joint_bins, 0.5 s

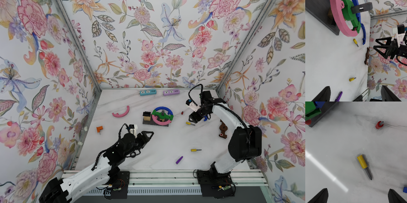R joints 7 95 77 -56 -13 -34, 352 -223 130, 24 25 -94, 68 -73 -2, 75. L joints -46 43 19 2 5 -78, 198 82 160, 59 -72 -37, 9 -39 92, 63. Camera -128 70 892, 63 -1 -77, -1 -100 0

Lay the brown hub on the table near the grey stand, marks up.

96 120 117 129 125 117 206 110 119 134 90 96 137 168
